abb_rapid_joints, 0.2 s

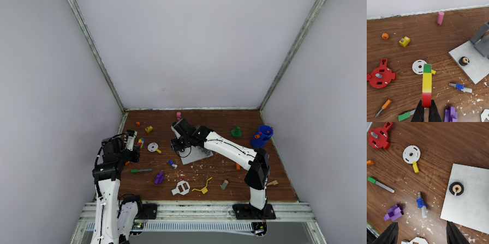R joints 53 111 106 -51 1 26, 295 98 200, 33 43 -84, 51 -83 -23, 60. L joints 12 46 55 -52 21 15, 247 295 253, 74 -22 -63, -25 -97 4, 8. Camera -130 49 910, 64 2 -77, 0 -100 -2
T_ROB_R: MoveAbsJ [53.4,111.2,105.6,-50.5,1.3,25.8], vmax, fine, tool0;
T_ROB_R: g_MoveTo 59.8;
T_ROB_L: MoveAbsJ [11.9,45.7,54.8,-51.9,21.4,14.9], vmax, fine, tool0;
T_ROB_L: g_MoveTo 8.0;

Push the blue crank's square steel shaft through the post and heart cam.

T_ROB_R: MoveAbsJ [56.4,116.1,109.1,-57.2,2.3,16.6], vmax, fine, tool0;
T_ROB_R: g_MoveTo 59.1;
T_ROB_L: MoveAbsJ [12.9,44.5,52.8,-54.0,20.7,18.7], vmax, fine, tool0;
T_ROB_L: g_MoveTo 0.0;
